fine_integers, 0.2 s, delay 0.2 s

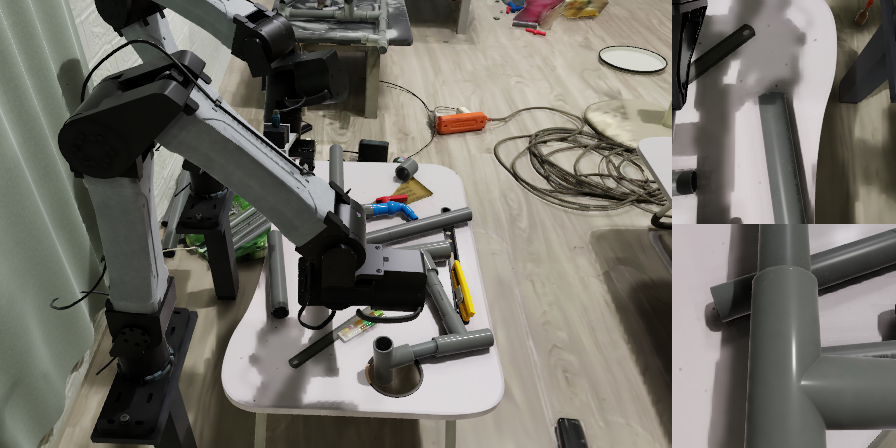R 254 -74 72, -3 73 -68, 100 4 0, 33. L 163 15 146, -1 -66 -75, -100 -1 3, 55. Camera 275 -654 653, -3 77 -64, 100 4 0
25419,-7433,7192,-16996,-17572,-7379,3284,16297,1456,14584,18124,-17759,6545,5505

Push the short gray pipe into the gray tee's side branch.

28852,-7937,7871,-16838,-17358,-7427,0,16082,1209,11348,21295,-18256,4626,5586
